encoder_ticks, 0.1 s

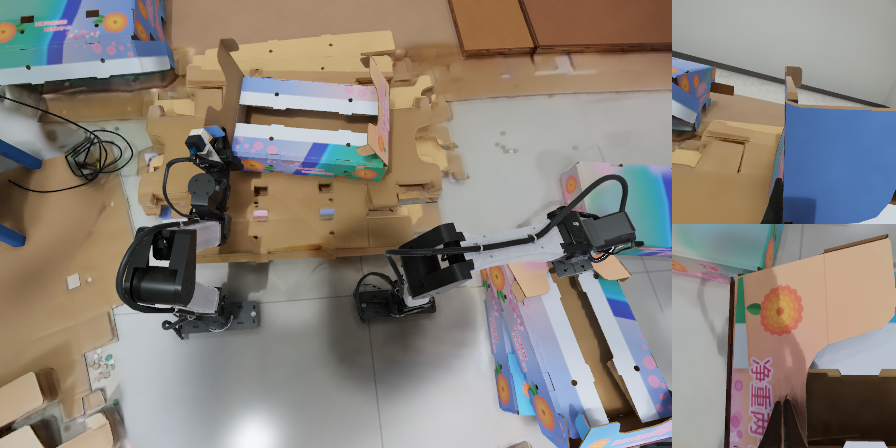R joints -83 81 74 -51 1 1, 42 -586 214, 6 -53 -84, -100 -10 0, 0. L joints -8 86 23 71 -2 -15, 406 179 234, 99 -10 13, -14 -96 26, 3. Camera -151 -29 1017, 36 -6 -93, -8 -100 3
1102,2968,2889,1468,2058,2065,0,1957,3032,2313,2851,2028,1881,3

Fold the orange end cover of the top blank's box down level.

1091,2954,2854,1490,2047,2051,0,1955,3025,2315,2842,2018,1883,0
